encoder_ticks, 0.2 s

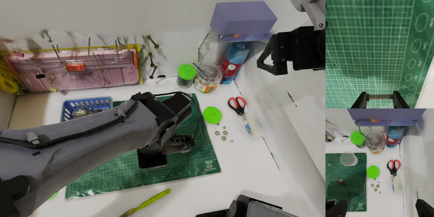R joints -25 76 96 -79 -13 -22, 279 -317 310, 55 0 -84, 0 -100 0, 92. L joints -54 106 73 -56 0 35, 199 -34 40, 0 1 -100, -100 -2 0, 35. Camera 50 -14 558, 50 -14 -85, -16 -98 6
1759,2911,3143,1146,1901,1801,92,1439,3258,2875,1411,2053,2445,35

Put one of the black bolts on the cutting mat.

1759,2911,3143,1146,1901,1801,92,1436,3255,2864,1419,2056,2449,24
